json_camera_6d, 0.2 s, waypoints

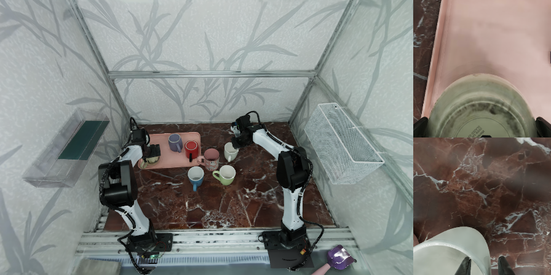R 173 45 995, -19 31 93, 94 -22 26, 23. L -332 90 983, -8 16 98, 98 -17 11, 95. Camera 889, 0 -64 -77
{"right": {"position": [0.173, 0.045, 0.995], "rotation": [-0.288, -0.926, 0.245, 0.939, -0.222, 0.264], "gripper": 0.023}, "left": {"position": [-0.332, 0.090, 0.983], "rotation": [-0.182, -0.972, 0.147, 0.980, -0.167, 0.112], "gripper": 0.095}}

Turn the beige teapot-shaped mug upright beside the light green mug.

{"right": {"position": [0.172, 0.030, 0.964], "rotation": [-0.289, -0.930, 0.228, 0.931, -0.217, 0.295], "gripper": 0.024}, "left": {"position": [-0.333, 0.077, 0.974], "rotation": [-0.178, -0.977, 0.121, 0.980, -0.164, 0.115], "gripper": 0.054}}
